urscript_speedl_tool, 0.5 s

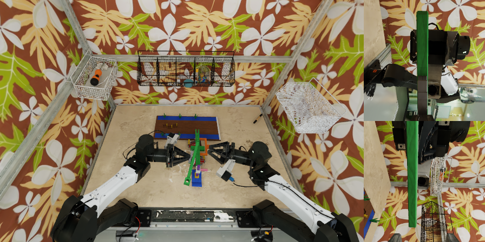R 131 604 329, -96 1 26, -1 -100 -2, 39. L 29 615 302, 100 7 -2, 7 -100 1, 8. Camera 874, 1 78 63, 100 -1 0

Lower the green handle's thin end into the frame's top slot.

speedl(in_tool([-0.001, -0.002, 0.000, 0.01, 0.00, 0.00]), a=5) # right
rq_move(147) # right
speedl(in_tool([0.009, 0.004, 0.026, -0.04, -0.02, -0.02]), a=5) # left
rq_move(255) # left
